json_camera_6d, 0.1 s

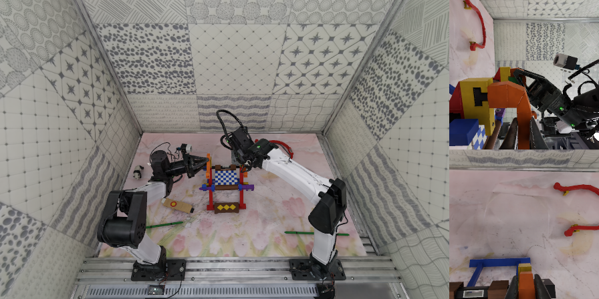R 76 26 838, -3 0 100, 100 -3 3, 18. L -79 50 807, 95 -23 19, 0 -64 -77, 13. Camera 881, 0 -64 -77
{"right": {"position": [0.076, 0.026, 0.838], "rotation": [-0.030, -1.000, -0.004, 0.999, -0.030, 0.026], "gripper": 0.018}, "left": {"position": [-0.079, 0.050, 0.807], "rotation": [-0.303, -0.736, 0.606, -0.002, -0.635, -0.772], "gripper": 0.013}}

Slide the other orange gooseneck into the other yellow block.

{"right": {"position": [0.075, 0.026, 0.837], "rotation": [-0.032, -0.999, -0.004, 0.999, -0.032, 0.029], "gripper": 0.000}, "left": {"position": [-0.073, 0.050, 0.807], "rotation": [-0.295, -0.739, 0.605, 0.007, -0.635, -0.772], "gripper": 0.000}}
